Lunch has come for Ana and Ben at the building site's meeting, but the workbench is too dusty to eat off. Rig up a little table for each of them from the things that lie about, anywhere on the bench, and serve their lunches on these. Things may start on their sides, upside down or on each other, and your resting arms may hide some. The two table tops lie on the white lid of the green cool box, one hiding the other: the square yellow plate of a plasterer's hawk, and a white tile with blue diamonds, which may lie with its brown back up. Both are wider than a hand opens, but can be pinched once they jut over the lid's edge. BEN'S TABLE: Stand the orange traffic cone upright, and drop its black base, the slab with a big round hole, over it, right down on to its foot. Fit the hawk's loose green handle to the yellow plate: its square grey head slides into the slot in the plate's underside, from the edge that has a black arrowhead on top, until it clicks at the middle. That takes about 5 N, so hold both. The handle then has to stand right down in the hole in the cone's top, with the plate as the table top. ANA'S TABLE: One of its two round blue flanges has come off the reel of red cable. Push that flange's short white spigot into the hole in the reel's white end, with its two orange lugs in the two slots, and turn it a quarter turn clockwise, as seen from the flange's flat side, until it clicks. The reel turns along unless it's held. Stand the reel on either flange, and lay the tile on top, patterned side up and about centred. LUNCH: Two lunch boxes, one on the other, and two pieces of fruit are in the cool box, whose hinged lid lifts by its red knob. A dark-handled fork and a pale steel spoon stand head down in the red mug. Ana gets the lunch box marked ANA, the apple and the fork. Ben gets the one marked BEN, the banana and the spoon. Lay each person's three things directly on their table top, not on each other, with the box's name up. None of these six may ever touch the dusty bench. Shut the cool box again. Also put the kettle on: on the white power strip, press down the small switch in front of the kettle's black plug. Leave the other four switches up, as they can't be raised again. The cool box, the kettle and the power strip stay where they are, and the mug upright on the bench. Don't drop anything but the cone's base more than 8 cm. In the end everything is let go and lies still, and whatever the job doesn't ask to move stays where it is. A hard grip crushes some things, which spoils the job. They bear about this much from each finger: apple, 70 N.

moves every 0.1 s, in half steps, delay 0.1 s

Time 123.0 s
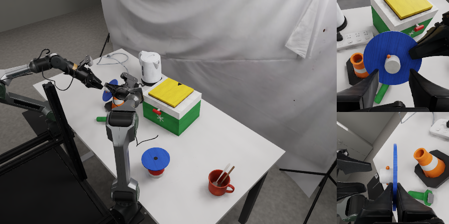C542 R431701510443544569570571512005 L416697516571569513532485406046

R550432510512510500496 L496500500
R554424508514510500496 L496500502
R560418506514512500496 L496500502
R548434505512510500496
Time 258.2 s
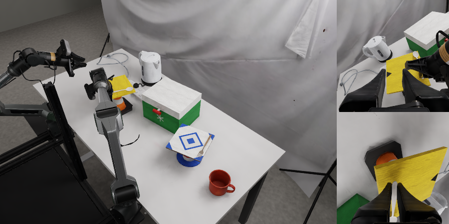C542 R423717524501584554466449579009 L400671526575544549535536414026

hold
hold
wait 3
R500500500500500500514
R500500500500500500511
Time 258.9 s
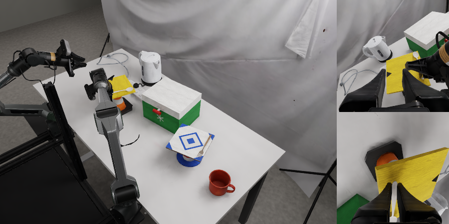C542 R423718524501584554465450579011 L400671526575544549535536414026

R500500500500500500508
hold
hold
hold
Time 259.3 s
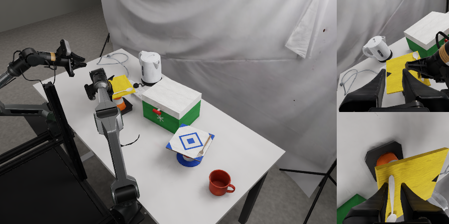C542 R423718524501584554465450579020 L400671526575544549535536414026

R500470486
R501442472
R509442474506504512540
R516448484511508526540
R520476495517514539530
R528500503517520545511
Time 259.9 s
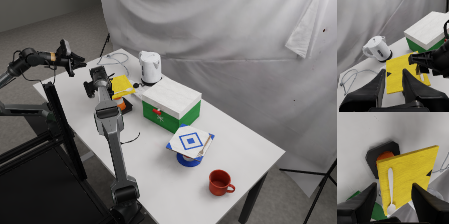C542 R424711521495582557470444577061 L400671526575544549535536414026

R532508503519526547500
R530506503519528547500
R530498501519532547500
R532496499519534545500
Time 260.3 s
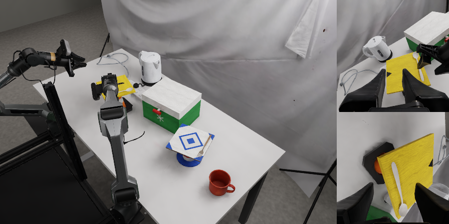C542 R429716520486575565494434575063 L400671526575544549535536414026

R536494497519536543500
R538494495519536543500
R542492495517538541500
R544492495517540541500
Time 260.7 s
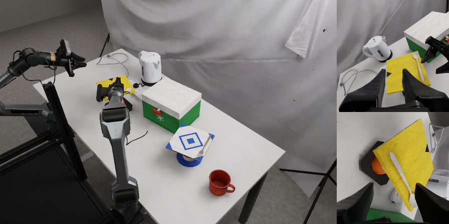C542 R434718519485566573521430568063 L400671526575544549535536414026

R546492493517540539500
R548492491517542539500
R550492492517542539500
R552492492515544538500
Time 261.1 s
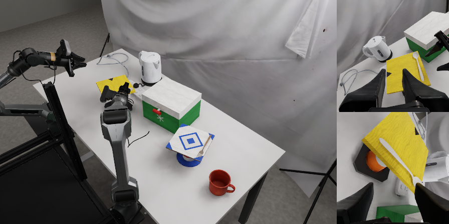C542 R440720517490558581547431555063 L400671526575544549535536414026

R554492490515544536500
R554494488515544536500
R557496484515544534500
R557496484517544535500
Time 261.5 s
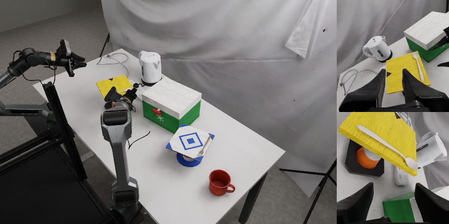C542 R447721515499552586569438538063 L400671526575544549535536414026

R559496482517544533500
R559498482517544535500
R559498480517544533500
R557498478517544533500
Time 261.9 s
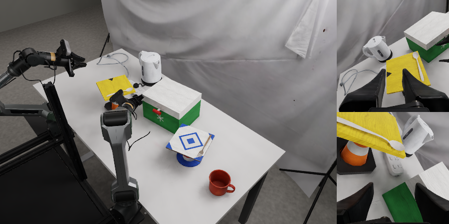C542 R454723512511546588584448517063 L400671526575544549535536414026

R555498478517544533500
R553500476519544533500
R551502476519544533500
R545504473519542531500
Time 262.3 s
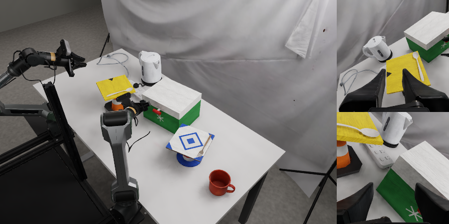C542 R463724509526541587592461491063 L400671526575544549535536414026

R541508473519542531500
R541512473519542531500
R541516471519542531500
R539518469519542529500
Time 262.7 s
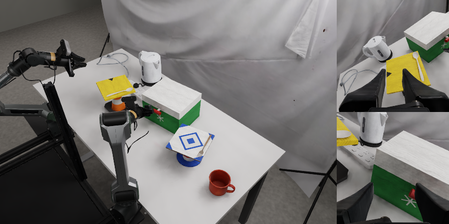C542 R469725505539537584592477467063 L400671526575544549535536414026

R527514477513530520500
R525512477514526516500
R523510477512524514500
R523510477512524514500
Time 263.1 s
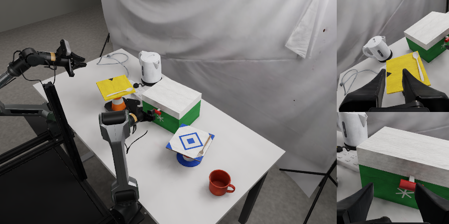C542 R473726502549535580587489452063 L400671526575544549535536414026

R519510481510520512500
R517510482510518510500
R515510482508516508500
R515508482508516508500
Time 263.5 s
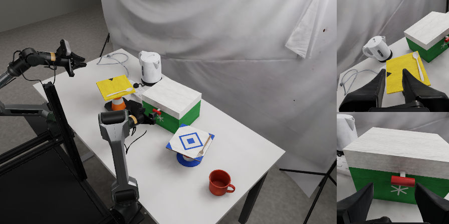C542 R476727499555534577582495443063 L400671526575544549535536414026

R515508480508516508500
R512508484506512506500
R508506490504508504500
R504506494
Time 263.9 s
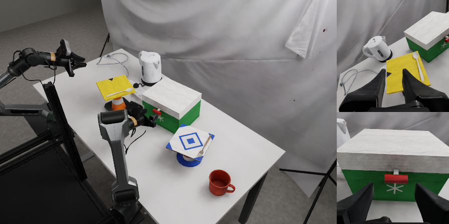C542 R477727498558532574579499439063 L400671526575544549535536414026

R504506496
R502506496
R502504496
R502504496
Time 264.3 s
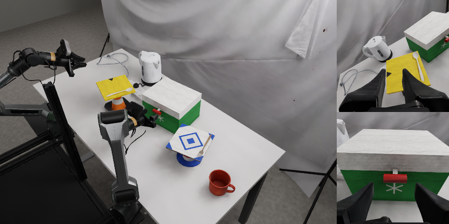C542 R477727497559532574578500438063 L400671526575544549535536414026

R502502498
hold
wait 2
R514506516
R527512535
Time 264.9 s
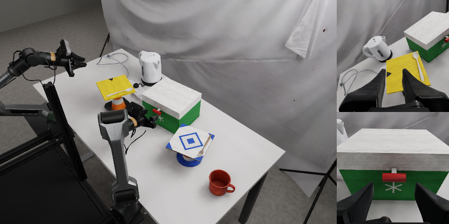C542 R478728497559533574578500437063 L400671526575544549535536414026

R537514549
R538510557
R523504543
R509498526
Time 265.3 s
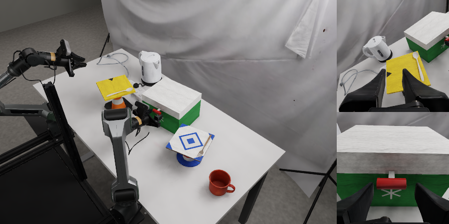C542 R484732503560533573577499436063 L400671526575544549535536414026

R500494516
R500492512
R500492512502498502470
R500492512502498502470
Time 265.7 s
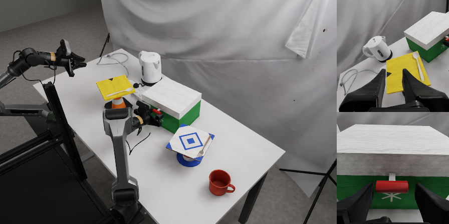C542 R484732504560533573577500437051 L400671526575544549535536414026

R500494510502498500483
R504494504502500500491
R504494504502500500490
R504494504502500500490
R506462506506500496490
R508430508512500490490
R514392516518500487490
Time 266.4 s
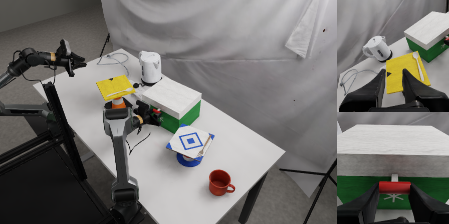C542 R483731505559534574578500437044 L400671526575544549535537414026

R521360523525502481490
R531342533529502479490
R539334543531502477490
R548342553531502477490
